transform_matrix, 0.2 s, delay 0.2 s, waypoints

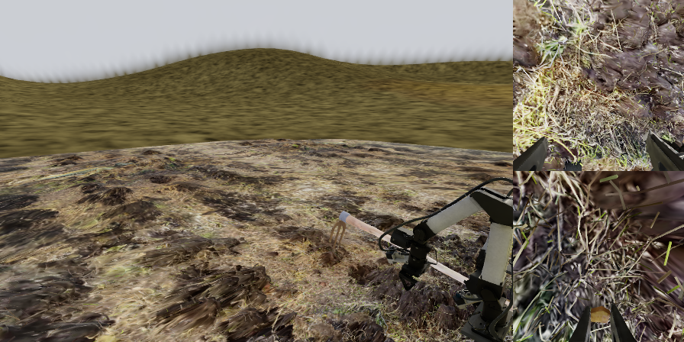R 72 23 44, 0 -2 -100, 71 -71 2, 17. L 266 249 206, 15 -23 -96, 1 -97 23, 91. Camera -155 1408 876, 75 -62 -20, -64 -77 0
right matrix: 0.709 0.705 0.000 0.072 0.705 -0.709 -0.022 0.023 -0.016 0.016 -1.000 0.044; gripper: 0.017
left matrix: 0.989 0.009 0.145 0.266 0.042 -0.973 -0.226 0.249 0.139 0.229 -0.963 0.206; gripper: 0.091

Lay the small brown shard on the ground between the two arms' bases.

right matrix: 0.713 0.701 -0.005 0.072 0.701 -0.713 -0.021 0.023 -0.018 0.012 -1.000 0.034; gripper: 0.000
left matrix: 0.989 0.006 0.148 0.266 0.040 -0.974 -0.224 0.248 0.143 0.227 -0.963 0.206; gripper: 0.092
